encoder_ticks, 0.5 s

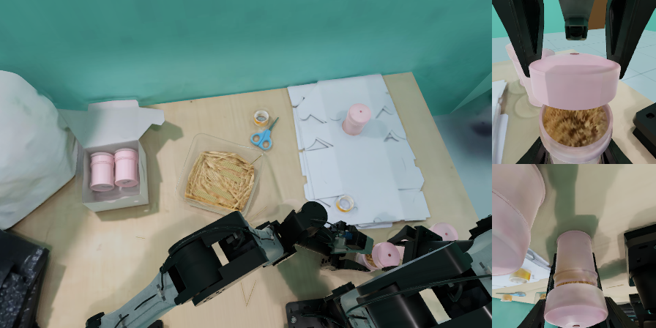R joints -72 84 51 -79 -19 39, 95 -353 96, 20 43 -88, -90 43 0, 56. L joints -66 144 74 54 48 11, 106 -327 29, -42 -89 -19, -90 43 1, 50. Camera 14 -44 849, 39 -5 -92, -12 -99 0
1227,3003,2631,1154,1837,2495,56,1294,3683,2887,2661,2591,2176,50

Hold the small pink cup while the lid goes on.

1230,3010,2600,1188,1827,2499,46,1293,3680,2888,2665,2591,2173,42
